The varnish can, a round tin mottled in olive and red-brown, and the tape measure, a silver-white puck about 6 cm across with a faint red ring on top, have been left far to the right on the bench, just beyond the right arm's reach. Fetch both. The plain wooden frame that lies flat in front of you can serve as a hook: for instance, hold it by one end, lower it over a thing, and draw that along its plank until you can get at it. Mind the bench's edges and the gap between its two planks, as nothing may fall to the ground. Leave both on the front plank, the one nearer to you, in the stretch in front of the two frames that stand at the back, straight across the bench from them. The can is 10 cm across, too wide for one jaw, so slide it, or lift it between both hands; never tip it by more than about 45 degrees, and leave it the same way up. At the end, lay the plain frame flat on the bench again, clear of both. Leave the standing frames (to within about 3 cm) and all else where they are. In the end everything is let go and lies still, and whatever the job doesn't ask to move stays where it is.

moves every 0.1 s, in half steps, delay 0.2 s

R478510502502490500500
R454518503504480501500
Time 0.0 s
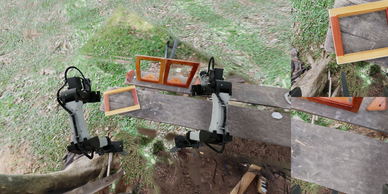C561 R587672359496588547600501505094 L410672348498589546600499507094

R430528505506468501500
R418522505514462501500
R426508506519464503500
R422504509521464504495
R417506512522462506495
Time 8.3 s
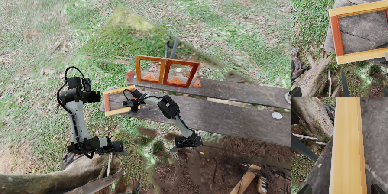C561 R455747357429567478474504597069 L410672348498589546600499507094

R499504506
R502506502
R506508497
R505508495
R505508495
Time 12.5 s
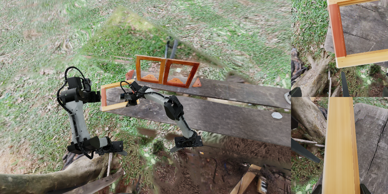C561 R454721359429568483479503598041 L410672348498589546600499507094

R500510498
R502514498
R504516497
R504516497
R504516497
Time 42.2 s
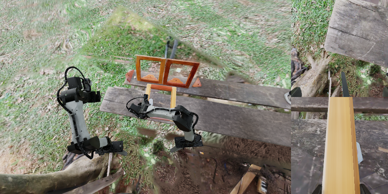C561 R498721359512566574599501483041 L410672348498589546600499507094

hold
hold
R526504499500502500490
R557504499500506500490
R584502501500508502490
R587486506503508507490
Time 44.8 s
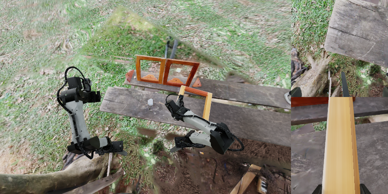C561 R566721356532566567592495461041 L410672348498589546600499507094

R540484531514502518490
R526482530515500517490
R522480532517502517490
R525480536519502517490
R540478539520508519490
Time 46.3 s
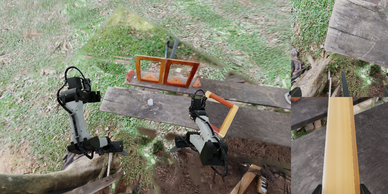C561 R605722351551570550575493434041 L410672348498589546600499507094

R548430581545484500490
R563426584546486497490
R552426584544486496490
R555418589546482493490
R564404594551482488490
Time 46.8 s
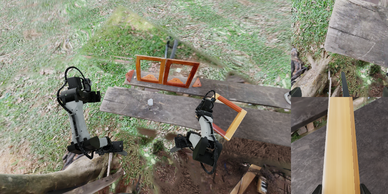C561 R620723348554571545568494427041 L410672348498589546600499507094

R553398600553480488490
R538392605554480484490
R520390608556478483490
R514392609556476483490
R516394605554478484490
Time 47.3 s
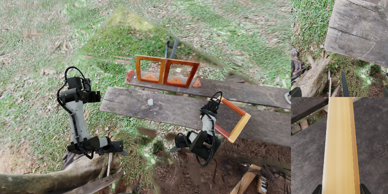C561 R628725345553574541566494425041 L410672348498589546600499507094

R515394603554480484490
R546392595554484482490
R552402582550488483490
R572414560543492482490
R587422541539496480490
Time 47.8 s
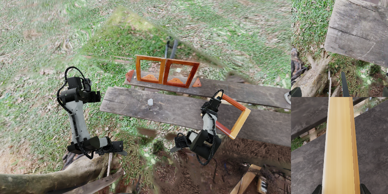C561 R629720351552570549570499428041 L410672348498589546600499507094

R598422534537496479490
R581418542536492477490
R580410544538488473490
R585404539537486471490
R598402534537486469490
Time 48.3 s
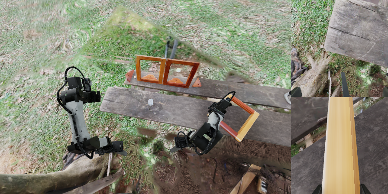C561 R643719348554570546564501423041 L410672348498589546600499507094

R588406534535488469490
R588406532534486467490
R589406530534484465490
R601404526534482465490
R591404528532484463490
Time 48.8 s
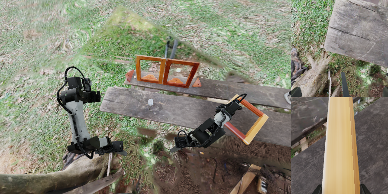C561 R655717343556569546562501422041 L410672348498589546600499507094

R593400527531484462490
R597398527531484460490
R608398522531484460490
R594402525529484460490
R595402519527484460490
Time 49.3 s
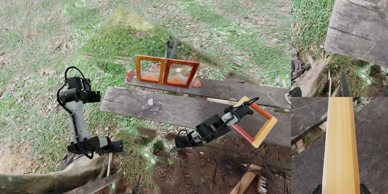C561 R668715338557569545561502421041 L410672348498589546600499507094

R599400518527484458490
R608398514527482458490
R593406517525484461490
R590408516523484461490
R592410513524482463490
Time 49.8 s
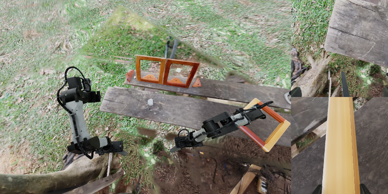C561 R683713332560567544558501418041 L410672348498589546600499507094

R604408511524482463490
R588412512522482463490
R585414508520484464490
R585416508518482466490
R598418504518482468490
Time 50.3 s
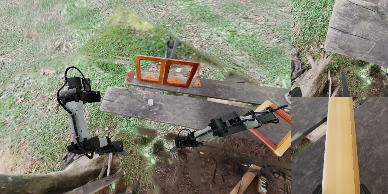C561 R697710326564564542555500417041 L410672348498589546600499507094

R583420509518482466490
R580430501517486470490
R581438499515488473490
R595442494516488477490
R579442499516488475490
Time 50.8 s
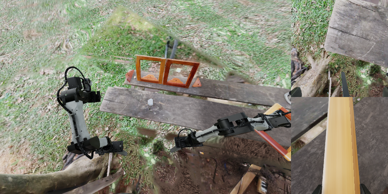C561 R708708320565565541553499415041 L410672348498589546600499507094

R579444495516488475490
R580446493514488477490
R598446490512490477490
R583444499513488473490
R579448495514490475490
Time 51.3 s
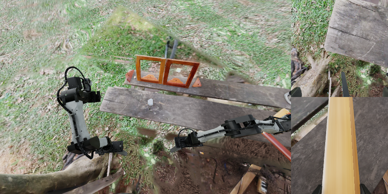C561 R721711312563569536549501413041 L410672348498589546600499507094

R576452494512490477490
R584452494512492477490
R580454493512492477490
R557452501512490477490
R551454503512490477490
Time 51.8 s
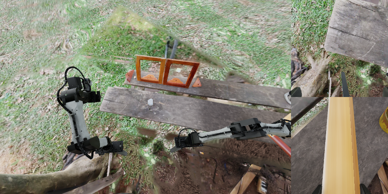C561 R733712306562571533546501411041 L410672348498589546600499507094

R548454507512490477490
R554454506512492475490
R554454506512492475490
R550454505512492475490
R550454505512492475490
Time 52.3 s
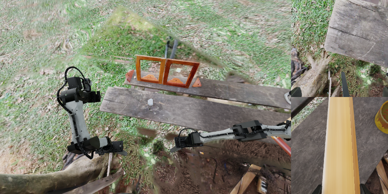C561 R737714303560573532545502411041 L410672348498589546600499507094

R550454505512492475490
R550456505511492473490
R546454508511492473490
R541454511511492473490
R539450515511490473490
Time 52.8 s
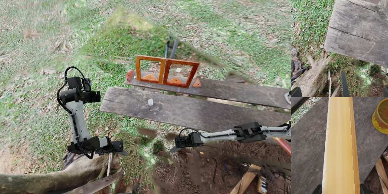C561 R740715301559575531544503410041 L410672348498589546600499507094

R539448515513490471490
R542448517513490469490
R542448517513490469490
R541448515513492469490
R540448517513490469490
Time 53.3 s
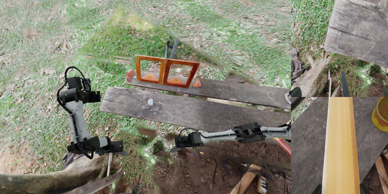C561 R739715301558576530543503410041 L410672348498589546600499507094

R540450517511492470490
R536456518509492474490
R529462515506494477490
R525468512503496481490
R522472506501498484490
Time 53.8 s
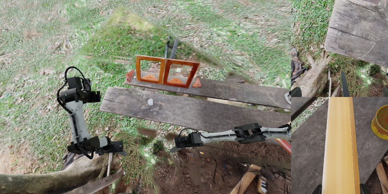C561 R742713301561572534545504411041 L410672348498589546600499507094

R517474503500500488490
R513478502500500490490
R508482500499500492490
R504486499
R502490500
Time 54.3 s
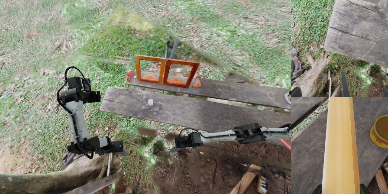C561 R744711302564567537547503412041 L410672348498589546600499507094

R498492498
R498494498
R498494498
R513510504502502498490
R526528509501502494490
R545550514502502489490
R559576521504502489490
R557592524503500493490
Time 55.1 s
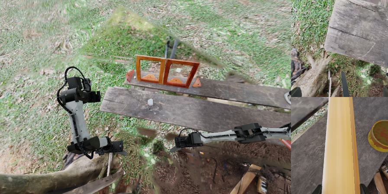C561 R746709302567564536547501412041 L410672348498589546600499507094

R554614526504502499490
R550614525504502499490
R540576517504502497490
R534560510503502493490
R527546505502504491490
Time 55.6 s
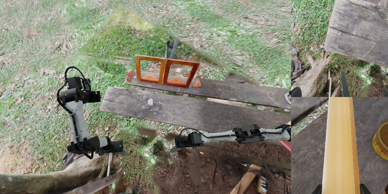C561 R754724306569561538548500412041 L410672348498589546600499507094

R523532504502504491490
R519546505501502494490
R511560504
R509570504
R505578505501502506490
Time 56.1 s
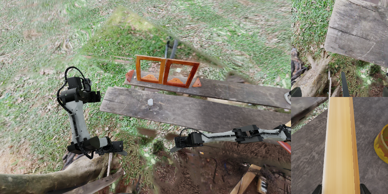C561 R758728307572558538548499412041 L410672348498589546600499507094

R503574504501502506490
R503574504501502508490
R501574504501502508490
R503572504501502506490
R503570504501502506490
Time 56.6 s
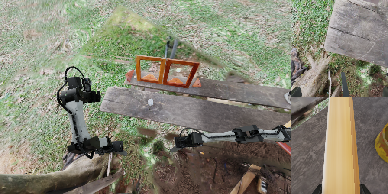C561 R758732307573557538548498412041 L410672348498589546600499507094

R503568506
R503566504501502506490
R501564504501502508490
R499562504501502508490
R499558504501502508490
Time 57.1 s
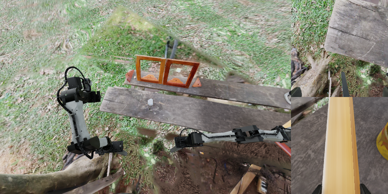C561 R759734307573557538547498412041 L410672348498589546600499507094

R499556504501502506490
R499556504501502506490
R499554504501502508490
R497542505501502508490
R496522503
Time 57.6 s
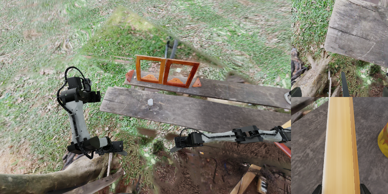C561 R759737307573557538547499412041 L410672348498589546600499507094

R500494500
R504476499
R504474497
R504474497
R499474504498502498490
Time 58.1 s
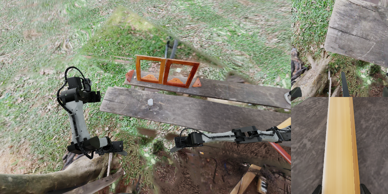C561 R758745307570560539547502412041 L410672348498589546600499507094

R492476514496502503490
R480476534495502507490
R467478551496500511490
R452476568496500511490
R445464577498502509490
R459456565
R451464564501498504490
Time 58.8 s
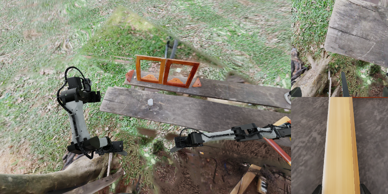C561 R754747313568565535545500411041 L410672348498589546600499507094

R442470560
R443472543
R431472535500498502490
R422476531502496502490
R408480528500494502490
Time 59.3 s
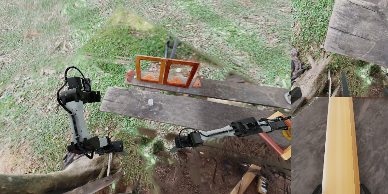C561 R744746324566567535546500411041 L410672348498589546600499507094

R429478522
R429482522502494502490
R424486518502494502490
R406486520502494502490
R418484518501494504490
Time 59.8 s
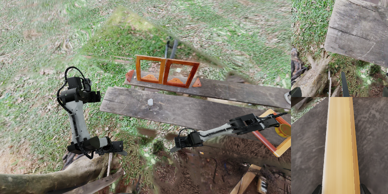C561 R731746328564567537549500413041 L410672348498589546600499507094

R418486519501494504490
R414490520501494504490
R402494519501494504490
R415492516501494504490
R418494518501494504490
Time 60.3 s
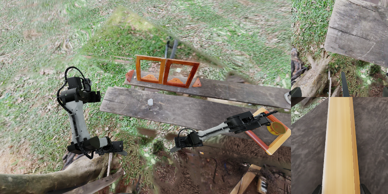C561 R716746331562568539553500415041 L410672348498589546600499507094

R414498516501494504490
R401500515501494504490
R415498512
R415500514501496504490
R413502512501496504490
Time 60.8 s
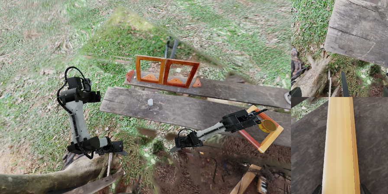C561 R700746334560569541557500418041 L410672348498589546600499507094

R401504513
R416504510499498506490
R419504511499498504490
R414506510499498504490
R402508510
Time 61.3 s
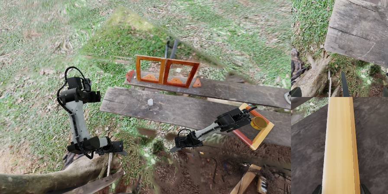C561 R686746338558569544560501420041 L410672348498589546600499507094

R418506507497500507490
R420508509497500507490
R418510507497502505490
R403514506495502505490
R421512501495502505490
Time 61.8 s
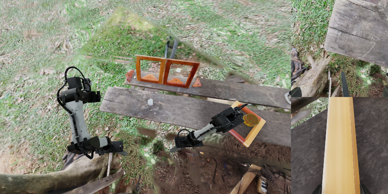C561 R672745342555569546564501423041 L410672348498589546600499507094

R425512500495504505490
R422514498493506503490
R408518497491506504490
R428518493491506504490
R429518489491506504490
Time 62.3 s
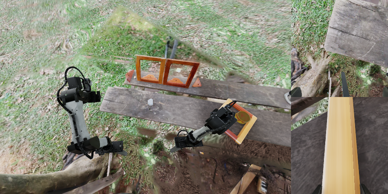C561 R655745347553570548567500425041 L410672348498589546600499507094

R428520485488508502490
R412522484486508503490
R433524478486508503490
R434526472484510503490
R430530464480510504490
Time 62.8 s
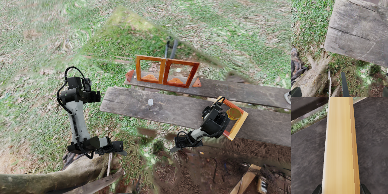C561 R639744353551569551571500429041 L410672348498589546600499507094

R417534459476510502490
R437536455476510502490
R437540449474510501490
R436542443471510499490
R425542437469510498490
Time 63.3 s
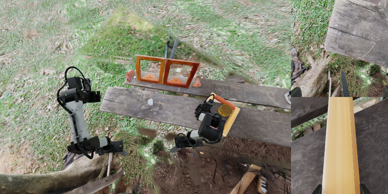C561 R626742358549568555574501433041 L410672348498589546600499507094

R418542434467504496490
R424542429466502492490
R435544423465504488490
R441546415464502484490
R446546410466502482490
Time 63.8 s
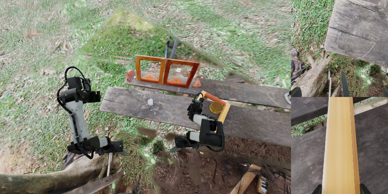C561 R605741361542569559581501441041 L410672348498589546600499507094

R458546408465502478490
R463544409467500474490
R469542412468500469490
R480538416471500465490
R484532424475502462490
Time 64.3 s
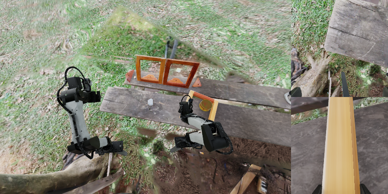C561 R584741359533569564589501454041 L410672348498589546600499507094

R487528431478506457490
R496526438479508455490
R498520445483508452490
R505516450486510450490
R515514452488512445490
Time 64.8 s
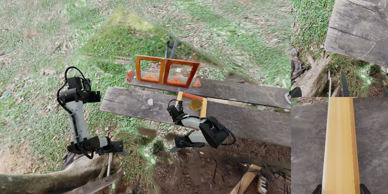C561 R564743355524570567594500467041 L410672348498589546600499507094

R516514454489510443490
R518510456493510440490
R525512459494508438490
R525510461496506438490
R526508465498506435490
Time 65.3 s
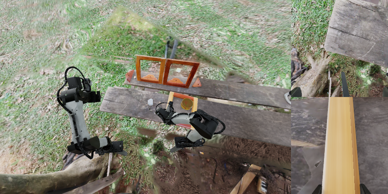C561 R546743354520570569596502471041 L410672348498589546600499507094

R527506469498504433490
R534496473500502433490
R543484480502502433490
R588460490501506431490
R624444499500508427490
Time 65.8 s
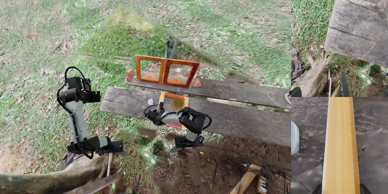C561 R526742353515569571597506475041 L410672348498589546600499507094

R643458493500508425490
R640466488498506425490
R655454491496508425490
R650468488494506426490
R644476485492506426490
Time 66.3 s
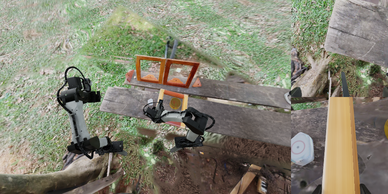C561 R524735356514568572596508474041 L410672348498589546600499507094

R658468485488508427490
R648486476486506425490
R668482474485510430490
R652498465485508430490
R639516460483508430490
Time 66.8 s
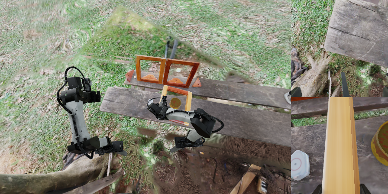C561 R531725360516566574595509472041 L410672348498589546600499507094

R649518458479510431490
R641522459479508433490
R651512459480512437490
R662516453478514439490
R648524452476512439490
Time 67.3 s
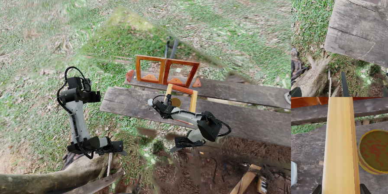C561 R540722361520565573595506469041 L410672348498589546600499507094

R659532446472514440490
R632536447472510440490
R644538442471512442490
R628536443471510444490
R642536443470514449490
